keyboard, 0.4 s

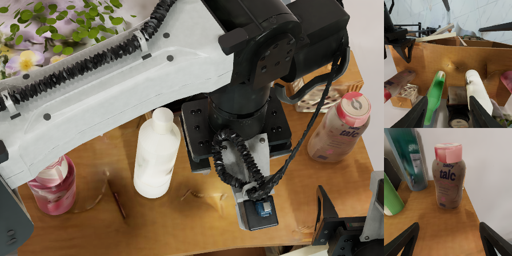R 282 703 329, -9 21 97, 100 1 9, 86. L 92 568 302, 10 100 0, -97 9 -21, 60. Camera 759, 7 85 52, 100 -8 0

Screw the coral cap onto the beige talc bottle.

R> r14 s9 i1 L> x1
